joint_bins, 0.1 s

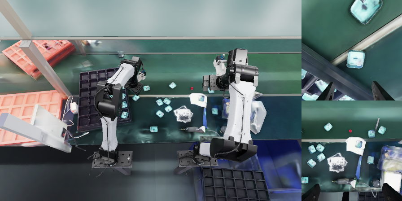R joints -12 78 96 -84 -6 -11, 277 -273 305, 44 1 -90, 0 -100 -1, 95. L joints -16 119 97 -67 -1 20, 387 124 79, 2 2 -100, -59 -81 -2, 58. Camera -150 35 929, 49 -2 -87, -1 -100 1

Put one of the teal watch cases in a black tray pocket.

128 128 128 128 128 128 255 128 129 125 132 128 128 154
